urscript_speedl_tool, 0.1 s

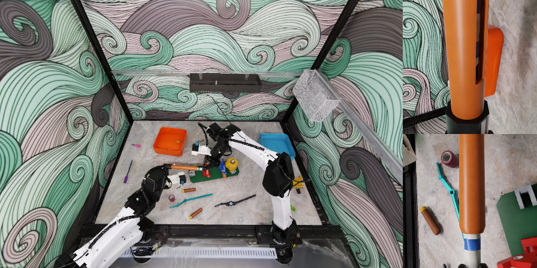R 19 724 396, -53 79 -31, 7 41 91, 12. L -173 728 399, 7 41 91, -3 91 -41, 26. Camera 887, 0 76 65, 100 -1 0

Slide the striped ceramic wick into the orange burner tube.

speedl(in_tool([0.016, 0.000, 0.008, 0.00, 0.00, 0.00]), a=5) # right
rq_move(233) # right
speedl(in_tool([0.000, 0.000, 0.000, 0.00, 0.00, 0.00]), a=5) # left
rq_move(255) # left
